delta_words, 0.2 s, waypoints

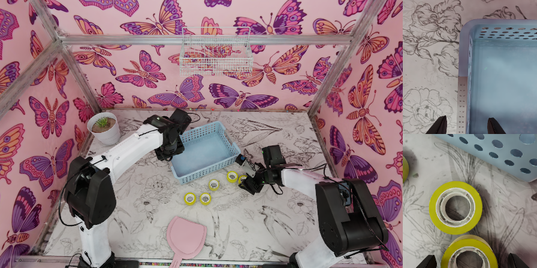R 175 792 380, -45 84 30, 59 2 81, 66. L -135 689 448, -15 94 32, 90 -1 43, 40. Camera 815, -1 79 62, 100 1 0

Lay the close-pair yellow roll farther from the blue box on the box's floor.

R down 4 near 3 tipaway 1 L left 4 down 22 near 3 tipnear 7 tipright 2
